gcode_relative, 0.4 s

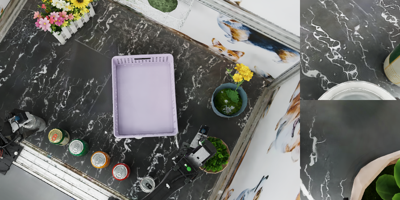R 367 -414 104, 48 -1 -88, 9 -99 6, 6. L 147 194 106, 62 -46 -63, -60 -80 0, 70. Camera 216 -291 1483, 16 9 -98, 47 -88 0

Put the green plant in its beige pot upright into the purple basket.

T1 G91 G1 X1.1 Y3.9 Z42.1 A-0.1 B-0.1 C0.1 S0.0
T2 G91 G1 X0.2 Y-0.3 Z10.0 A0.2 B0.3 C0.1 S70.0
